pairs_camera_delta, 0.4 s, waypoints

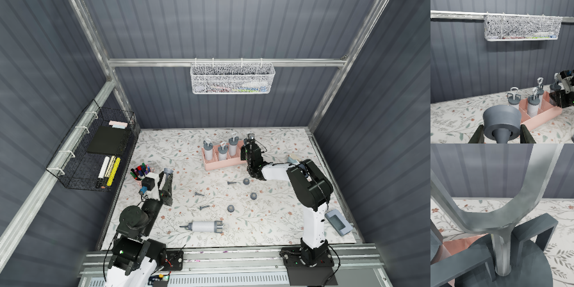R 179 17 1023, -1 -47 88, 100 -4 -1, 43. L -173 116 659, 27 -78 56, 96 20 -17, 31. Camera 900, 0 -64 -77

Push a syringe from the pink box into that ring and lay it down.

R: position x=+0 y=-47 z=-71 rotation rx=-1.5 ry=-2.1 rz=+3.0 grip=-15 | L: position x=+6 y=+0 z=+4 rotation rx=-0.6 ry=+0.6 rz=+0.9 grip=-11
